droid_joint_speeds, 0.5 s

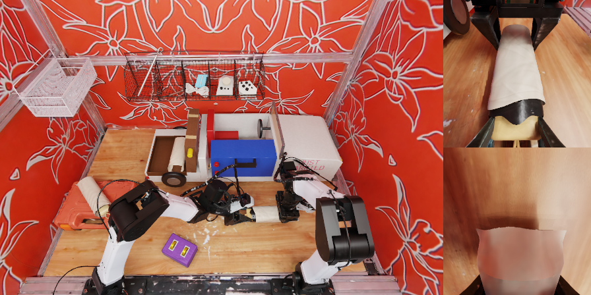R joints 4 92 52 -51 -2 94, 253 -281 26, -1 3 -100, -100 0 1, 57. L joints -51 123 62 27 34 21, 251 -148 31, 0 -89 -46, -100 0 0, 42. Camera -127 -54 874, 65 1 -76, 0 -100 -1

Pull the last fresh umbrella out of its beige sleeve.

[0.02, 0.01, -0.01, 0.00, 0.02, 0.02, 0.82, 0.13, -0.20, -0.28, 0.11, 0.17, 0.14, 1.00]
